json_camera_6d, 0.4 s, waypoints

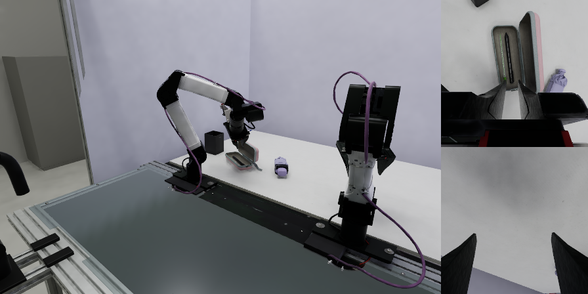R 464 80 895, 11 69 71, -99 13 2, 93. L 81 -13 1211, 2 41 91, 94 -33 13, 22. Camera 511, 0 -94 -34
{"right": {"position": [0.464, 0.080, 0.895], "rotation": [0.075, 0.711, -0.699, -0.992, 0.127, 0.023], "gripper": 0.093}, "left": {"position": [0.081, -0.013, 1.211], "rotation": [-0.353, -0.849, 0.393, 0.935, -0.330, 0.128], "gripper": 0.022}}

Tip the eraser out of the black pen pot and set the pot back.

{"right": {"position": [0.464, 0.080, 0.895], "rotation": [0.075, 0.712, -0.698, -0.992, 0.127, 0.023], "gripper": 0.093}, "left": {"position": [0.026, -0.070, 1.270], "rotation": [-0.035, -0.988, 0.151, 0.946, -0.082, -0.315], "gripper": 0.022}}
